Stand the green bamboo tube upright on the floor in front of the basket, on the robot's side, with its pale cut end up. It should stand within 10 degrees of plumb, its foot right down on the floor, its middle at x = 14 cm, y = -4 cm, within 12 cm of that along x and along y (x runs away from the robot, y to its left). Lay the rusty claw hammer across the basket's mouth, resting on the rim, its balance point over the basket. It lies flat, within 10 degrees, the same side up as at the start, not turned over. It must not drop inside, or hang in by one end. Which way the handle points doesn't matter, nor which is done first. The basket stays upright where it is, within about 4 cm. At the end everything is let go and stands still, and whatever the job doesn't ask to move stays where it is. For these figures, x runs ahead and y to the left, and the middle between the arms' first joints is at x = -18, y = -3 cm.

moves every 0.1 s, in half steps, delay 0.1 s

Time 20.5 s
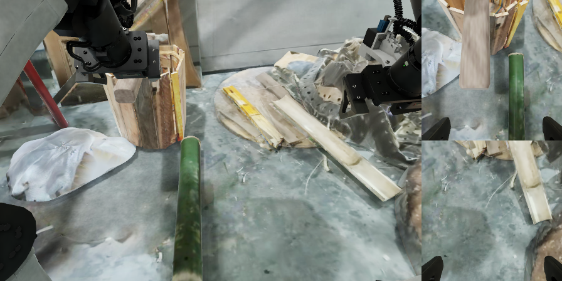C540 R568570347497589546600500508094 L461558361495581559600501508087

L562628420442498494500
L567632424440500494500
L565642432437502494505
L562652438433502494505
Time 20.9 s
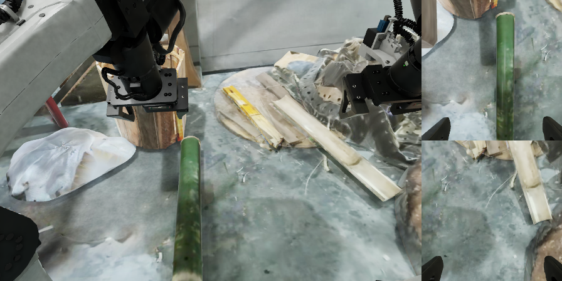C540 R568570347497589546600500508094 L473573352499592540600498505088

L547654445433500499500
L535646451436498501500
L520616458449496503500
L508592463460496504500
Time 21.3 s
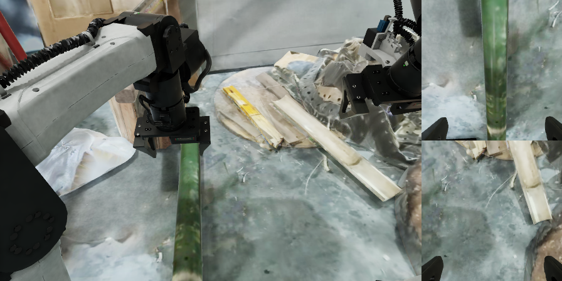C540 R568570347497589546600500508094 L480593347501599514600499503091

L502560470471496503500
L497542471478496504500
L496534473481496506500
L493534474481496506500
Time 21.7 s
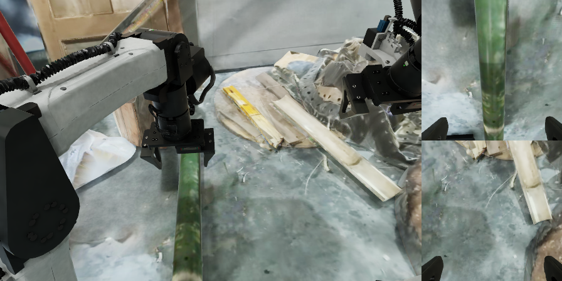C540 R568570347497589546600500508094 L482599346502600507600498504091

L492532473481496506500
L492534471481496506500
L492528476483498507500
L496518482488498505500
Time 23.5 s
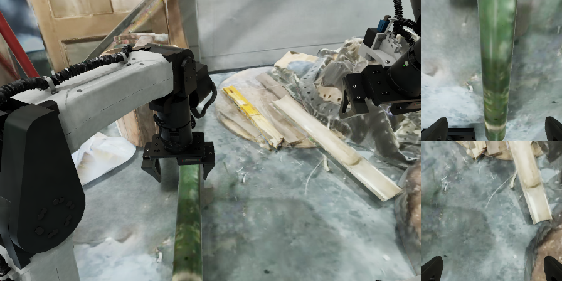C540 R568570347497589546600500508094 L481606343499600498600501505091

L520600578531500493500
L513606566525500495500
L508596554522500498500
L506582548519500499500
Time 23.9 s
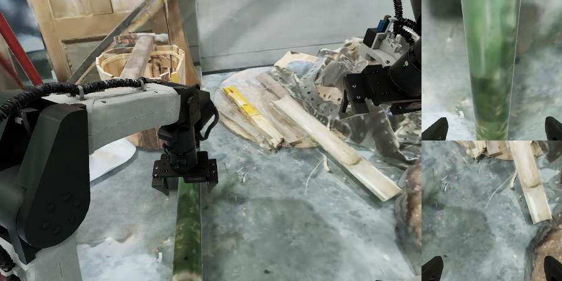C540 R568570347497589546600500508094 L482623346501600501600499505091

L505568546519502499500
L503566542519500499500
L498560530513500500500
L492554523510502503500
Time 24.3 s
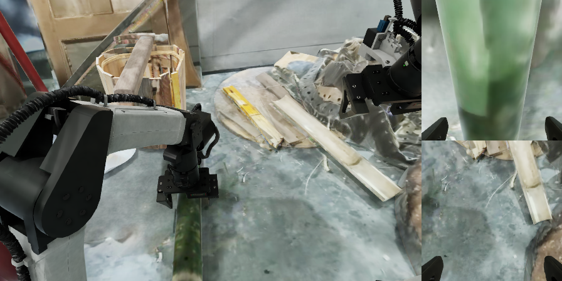C540 R568570347497589546600500508094 L483635346501600502600499505091

L495536527510502503500
L496524529512502502500
L497512532513502500500
L496508529513502500500
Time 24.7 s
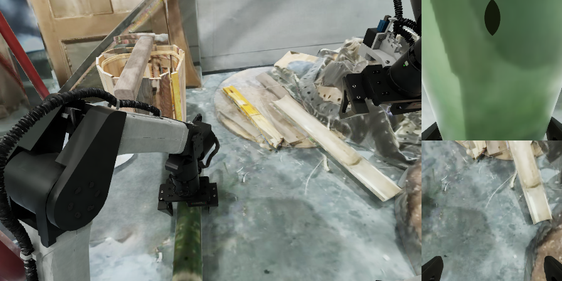C540 R568570347497589546600500508094 L482641345500600501600500505091

L497506528512502502460
L495504527512502502460
L495504527511500501460
L499502524509502500460
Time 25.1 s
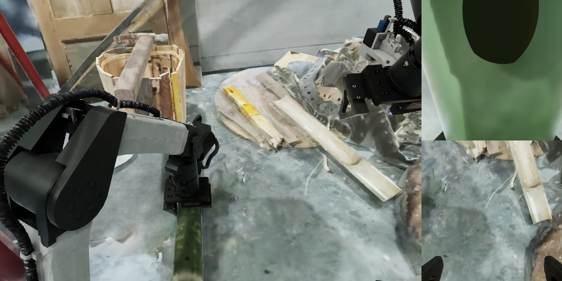C540 R568570347497589546600500508094 L482642346499600501600501505064

L499502524509502500460
L499502524509502500460
L500502522509502500490
L500502522509502500490
L500502522509502500490
L500502522509502500490
L500502522509502500490
L500502522509502500490
L500502522509502500490
L500502522509502500490
L500502522509502500490
L500502522509502500490
L500502522509502500490
L500502522509502500490
L500502522509502500490
L500484522509502500490
L498466521511500501490
L504426536517502498490
L510384550525502495490
L527340577549506485490
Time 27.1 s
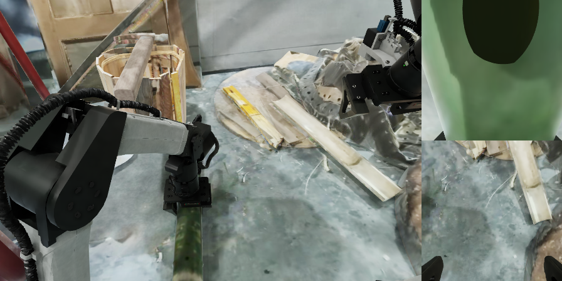C540 R568570347497589546600500508094 L482641346499600502600501505064

L546304594568508474490
L550290585578510468490
L557282582584510465490
L558282578588510465490
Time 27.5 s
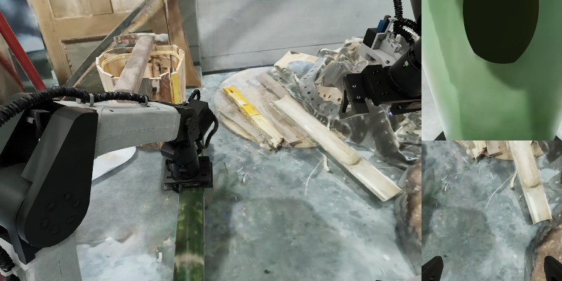C540 R568570347497589546600500508094 L484626355506598520600494502064

L558284571591510464490
L558282557591510464490
L554276548592510462490
L552264543596510460490
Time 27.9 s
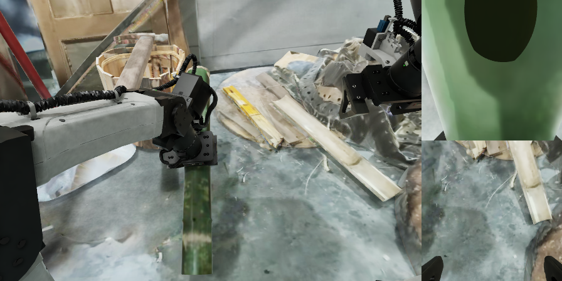C540 R568570347497589546600500508094 L490609361517587546598484493064

L550250542602510456490
L549238537608510453490
L547226531612510450490
L543218522615512449490
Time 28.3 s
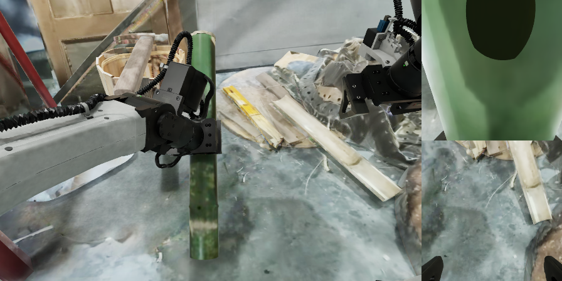C540 R568570347497589546600500508094 L494595362528570566596478482064

L538210513615512448490
L529204501620512448490
L522196489624512445490
L512194472628512445490
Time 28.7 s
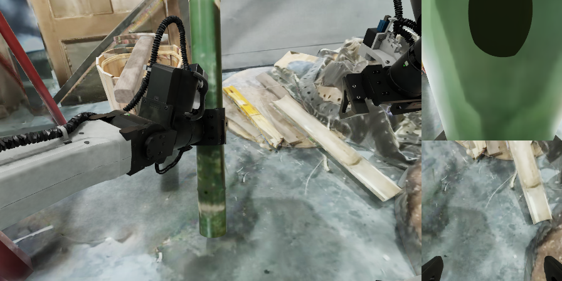C540 R568570347497589546600500508094 L498583364538546580592477469064

L503188456631514444490
L496196439631514444490
L488200424633514445490
L484224410629514448490
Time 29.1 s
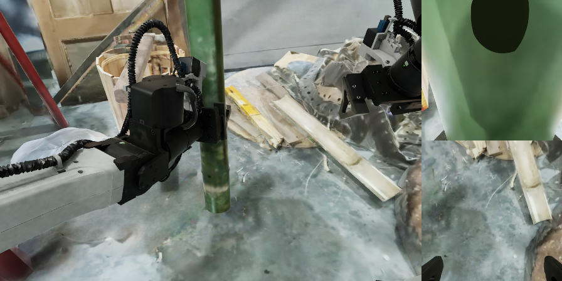C540 R568570347497589546600500508094 L499573364545518588589483458064

L479244401625514450490
L483292403613514457490
L487330408603514463490
L489344417591512464490
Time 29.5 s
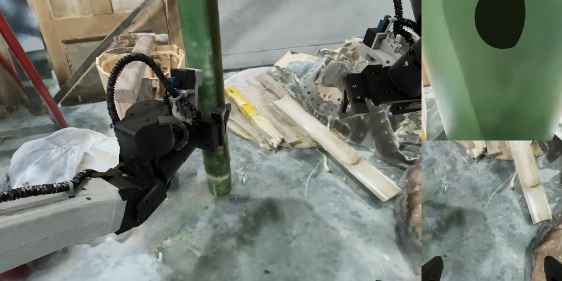C540 R568570347497589546600500508094 L499570360549493587587492451064

L491350427581512461490
L497386446562510467490
L503418461548510473490
L506426467536510478490
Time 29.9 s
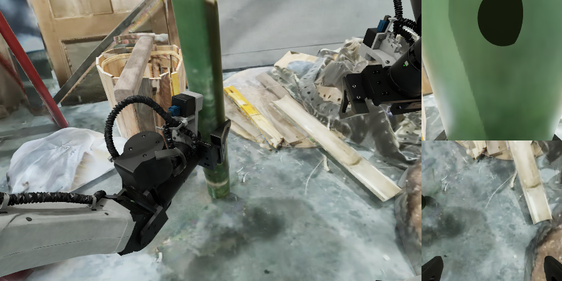C540 R568570347497589546600500508094 L499577358550486585586498449064

L509422473530510482490
L512418477524510483490
L516444483515510490490
L519472485505510496490
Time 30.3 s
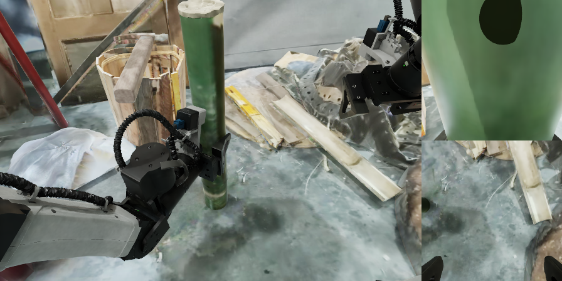C540 R568570347497589546600500508094 L499584358551491586586499449064

L520502488496510503490
L520510488494510503490
L518518487490510506490
L520518488490510506490
L520518488491510504490
L518518487491510504490
L518518487491510504490
L518518487491510504490
L520518488491510504490
L517518489491510504490
L517516489491510504490
L514514491492508503490
L510514494490506502490
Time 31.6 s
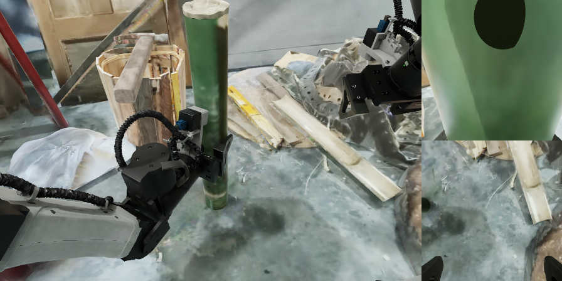C540 R568570347497589546600500508094 L500584357553492585585501447064

L509514496491506500490
L507514495491504500490
L506512497494504499490
L506512497494504499490
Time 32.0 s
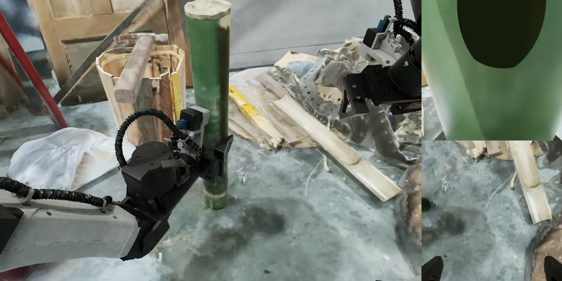C540 R568570347497589546600500508094 L501584357553493584585501447064

L506512497494504499490
L506512497494504499490
L505512496494504499490
L505512496494504499490
L505512496494502499490
L504512497494502499490
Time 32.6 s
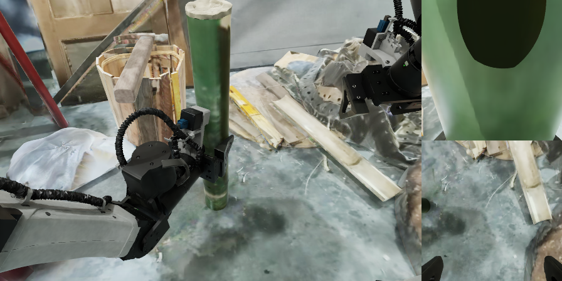C540 R568570347497589546600500508094 L501584357554493584584501446064

L504512497494502499490
L504512497494502499490
L504512497494502499490
L504512497494502499490
L504512497494502499530
L504512497494502499530
L503508499496502500526
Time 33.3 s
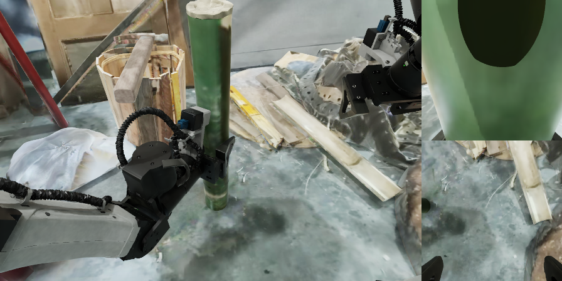C540 R568570347497589546600500508094 L502588356556499583583498444080

L482466513516490495500
L480446517526488493500
L480440517529488492500
L478438504528490494500
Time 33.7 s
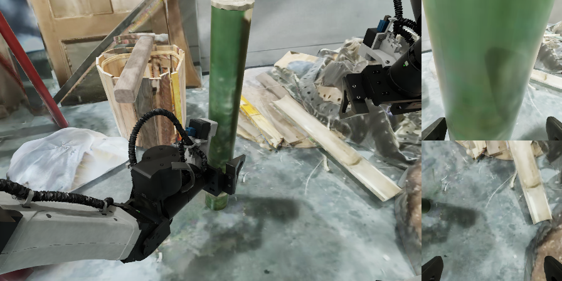C540 R568570347497589546600500508094 L504594354559508580581494441093

L472438492525490495500
L460440472521492495500
L453438457515494497500
L447432445515494497500
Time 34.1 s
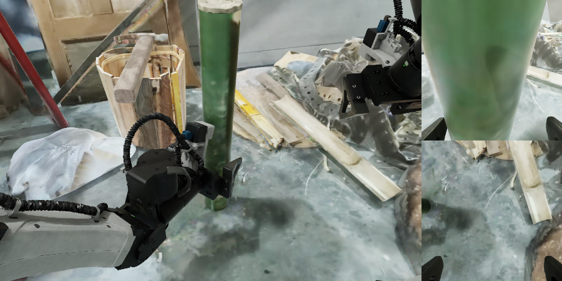C540 R568570347497589546600500508094 L501594351558508581582496442094

L446434440515494497500
L450440444515494497500
L455444452515496497500
L466450466515496497500
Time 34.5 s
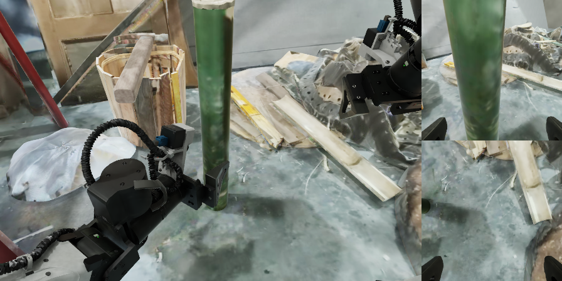C540 R568570347497589546600500508094 L494586341558503582582496443094

L473454474516496495500
L480466487513494496500
L484470496513494498500
L487466500513494496500
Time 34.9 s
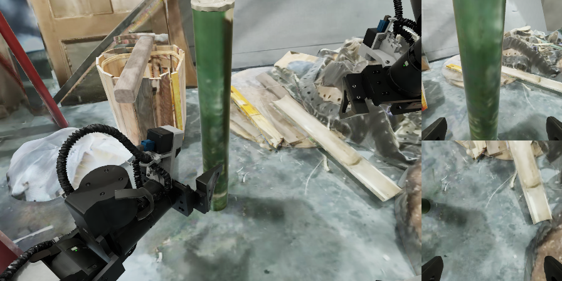C540 R568570347497589546600500508094 L491584337558502582582496443094

L488462501516496495500
L488458501517496493500
L488456501517496493500
L490458502517496493500
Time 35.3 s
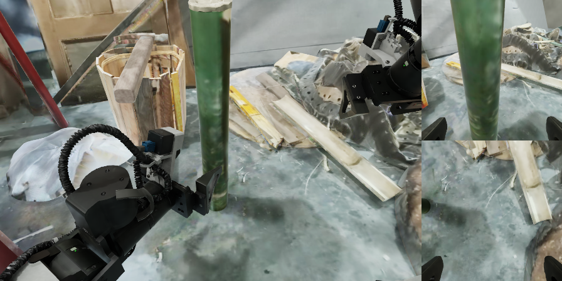C540 R568570347497589546600500508094 L491584337557504582582497443094

L493462501514496494500
L496470500512498495500
L496478500509498496500
L497484501506498497500
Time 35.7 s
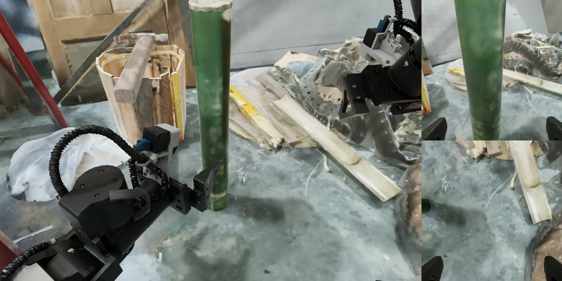C540 R568570347497589546600500508094 L490581337557499582582498443094

L499492502
hold
hold
L502504501
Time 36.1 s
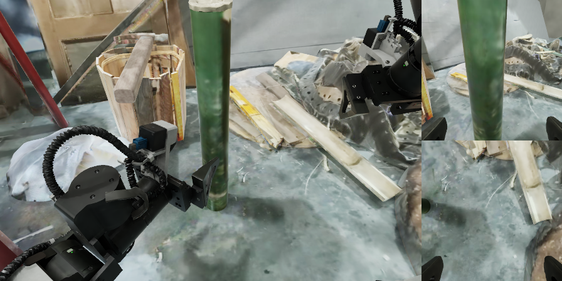C540 R568570347497589546600500508094 L490579337556495583583499444094

L502504501
L502504501
L502504501
L502504501
L502504501
L502504501
L502504501
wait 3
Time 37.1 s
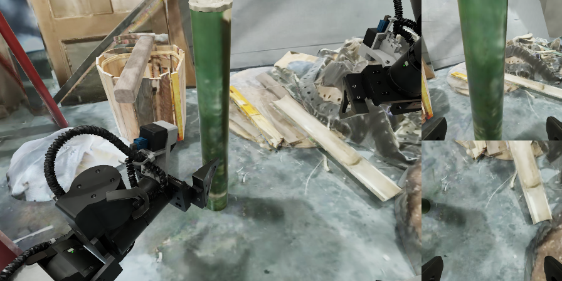C540 R568570347497589546600500508094 L490579337556496583583499444094

hold
hold
hold
hold
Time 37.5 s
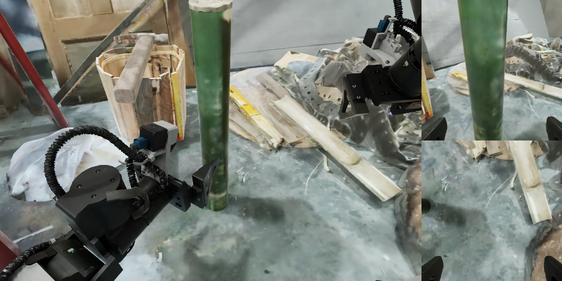C540 R568570347497589546600500508094 L490579337556496583583499444094

hold
hold
hold
hold
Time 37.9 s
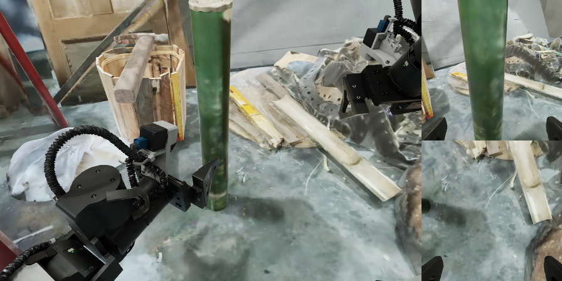C540 R568570347497589546600500508094 L490579337556496583583499444094

hold
hold
hold
hold
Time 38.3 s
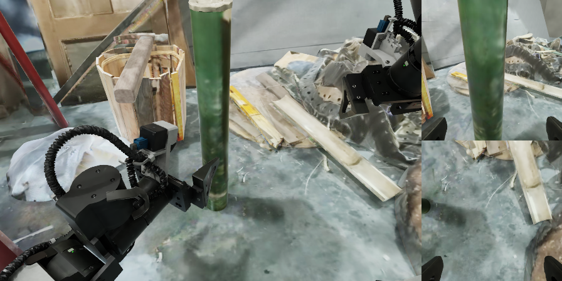C540 R568570347497589546600500508094 L490579337556496583583499444094

done
